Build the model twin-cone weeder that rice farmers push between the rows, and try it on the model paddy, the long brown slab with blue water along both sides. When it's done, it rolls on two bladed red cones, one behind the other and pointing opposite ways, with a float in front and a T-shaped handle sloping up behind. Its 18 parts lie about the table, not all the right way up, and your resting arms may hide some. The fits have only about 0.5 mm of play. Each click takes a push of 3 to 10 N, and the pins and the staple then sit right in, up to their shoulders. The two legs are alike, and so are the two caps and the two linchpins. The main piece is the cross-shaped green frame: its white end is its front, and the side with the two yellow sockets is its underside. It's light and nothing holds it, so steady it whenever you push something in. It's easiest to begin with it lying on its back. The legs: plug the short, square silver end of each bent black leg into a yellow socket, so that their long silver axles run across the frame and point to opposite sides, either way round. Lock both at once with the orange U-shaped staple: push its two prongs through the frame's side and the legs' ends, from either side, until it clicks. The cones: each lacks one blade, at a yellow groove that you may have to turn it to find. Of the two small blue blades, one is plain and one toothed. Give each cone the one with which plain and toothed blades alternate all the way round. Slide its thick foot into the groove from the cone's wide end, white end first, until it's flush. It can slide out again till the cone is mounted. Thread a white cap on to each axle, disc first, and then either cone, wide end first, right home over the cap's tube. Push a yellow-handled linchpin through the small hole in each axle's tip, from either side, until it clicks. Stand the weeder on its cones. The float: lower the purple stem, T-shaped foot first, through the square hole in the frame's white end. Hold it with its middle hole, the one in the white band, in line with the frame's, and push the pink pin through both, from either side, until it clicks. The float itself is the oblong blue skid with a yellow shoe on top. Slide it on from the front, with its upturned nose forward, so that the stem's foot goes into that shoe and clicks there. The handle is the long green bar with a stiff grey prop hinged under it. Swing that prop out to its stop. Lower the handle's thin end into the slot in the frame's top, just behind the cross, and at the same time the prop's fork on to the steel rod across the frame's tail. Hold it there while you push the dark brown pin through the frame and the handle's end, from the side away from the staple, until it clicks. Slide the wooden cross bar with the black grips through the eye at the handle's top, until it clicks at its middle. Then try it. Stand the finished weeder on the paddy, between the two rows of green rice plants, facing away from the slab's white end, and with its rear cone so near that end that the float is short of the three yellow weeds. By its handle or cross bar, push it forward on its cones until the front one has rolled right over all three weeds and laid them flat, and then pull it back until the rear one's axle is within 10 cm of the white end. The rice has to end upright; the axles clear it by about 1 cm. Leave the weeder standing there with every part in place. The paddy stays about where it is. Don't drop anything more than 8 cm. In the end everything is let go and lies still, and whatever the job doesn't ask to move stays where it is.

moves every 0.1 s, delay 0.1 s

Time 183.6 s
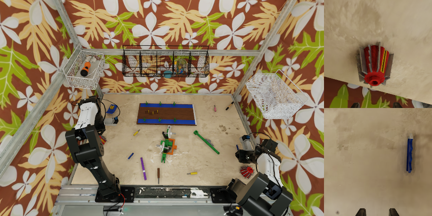C551 R616708328493589545600508500023 L405693354483598491543499410034

R531486517507506490500 L485492495498498507500
R530485517508505491500 L485492495498498507500
R527484517508504491500 L485492495498498507500
R524484517509503491500 L485492495498498507500
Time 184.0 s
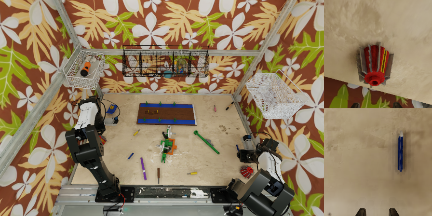C551 R619709328495590543600507497023 L405693354482598491543500410034

R522484517509503491500 L487493495498499506500
R521484516509502491500 L491495495497499505500
R521484516509502491500 L495497495497500503500
R521484516510502492500 L497498496
